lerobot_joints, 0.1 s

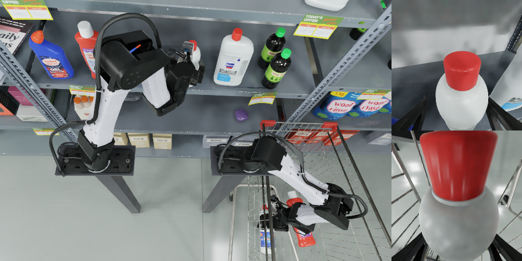R joints -118 204 104 2 15 -115, -155 -434 -778, -16 22 -96, -6 -98 -21, 80. L joints -50 119 35 68 -35 -8, 356 -40 -246, 95 -23 -21, -24 -97 -2, 85. Camera -253 10 476, 42 -9 -90, -2 -100 9
{"right_j1.pos": -117.7, "right_j2.pos": 203.7, "right_j3.pos": 104.1, "right_j4.pos": 2.1, "right_j5.pos": 14.7, "right_j6.pos": -114.7, "right_grip.pos": 87, "left_j1.pos": -49.7, "left_j2.pos": 118.7, "left_j3.pos": 34.5, "left_j4.pos": 68.4, "left_j5.pos": -34.8, "left_j6.pos": -8.2, "left_grip.pos": 93}

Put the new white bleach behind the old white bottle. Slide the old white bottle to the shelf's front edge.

{"right_j1.pos": -117.8, "right_j2.pos": 204.3, "right_j3.pos": 105.4, "right_j4.pos": 1.4, "right_j5.pos": 15.1, "right_j6.pos": -115.1, "right_grip.pos": 87, "left_j1.pos": -49.6, "left_j2.pos": 120.1, "left_j3.pos": 36.1, "left_j4.pos": 67.2, "left_j5.pos": -33.1, "left_j6.pos": -8.4, "left_grip.pos": 92}
